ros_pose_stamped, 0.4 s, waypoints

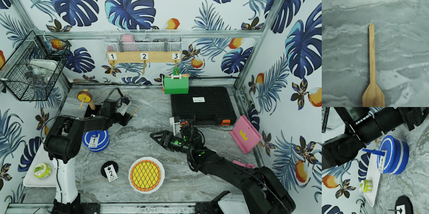R 270 -34 187, 42 88 -23, 18 -33 -93, 47. L 504 134 32, 62 -41 -67, -56 -83 0, 42. Camera -127 -58 898, 63 0 -78, -1 -100 0
right_pose: {position: {x: 0.2699, y: -0.0340, z: 0.1867}, orientation: {x: -0.783, y: 0.052, z: -0.229, w: 0.576}}
right_gripper: {position: 0.0473}
left_pose: {position: {x: 0.5039, y: 0.1335, z: 0.0324}, orientation: {x: 0.872, y: -0.267, z: 0.392, w: 0.117}}
left_gripper: {position: 0.0419}

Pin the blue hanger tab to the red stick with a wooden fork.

right_pose: {position: {x: 0.2700, y: -0.0340, z: 0.1869}, orientation: {x: -0.783, y: 0.052, z: -0.229, w: 0.577}}
right_gripper: {position: 0.0481}
left_pose: {position: {x: 0.5159, y: 0.1265, z: 0.0114}, orientation: {x: 0.875, y: -0.261, z: 0.392, w: 0.111}}
left_gripper: {position: 0.0406}
